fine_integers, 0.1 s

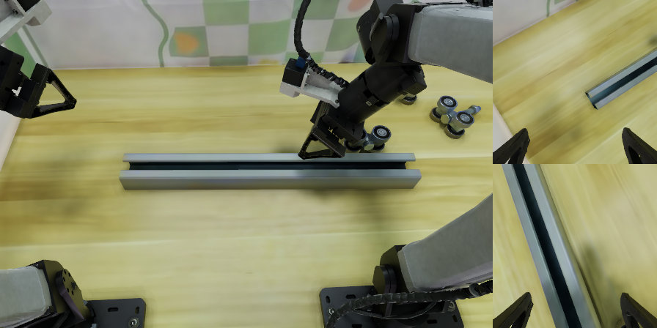R 266 -141 91, 8 49 -87, 91 -40 -13, 87. L 267 248 210, 41 -34 -85, -54 -84 7, 93. Camera -87 -3 554, 54 -4 -84, -5 -100 2
26620,-14140,9109,-22969,-14489,-4834,8660,26719,24817,21009,27143,-7747,7458,9320

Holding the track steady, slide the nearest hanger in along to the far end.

28645,-17008,10000,-25607,-12073,-3949,8384,26670,23176,18434,24765,-10952,7956,9320
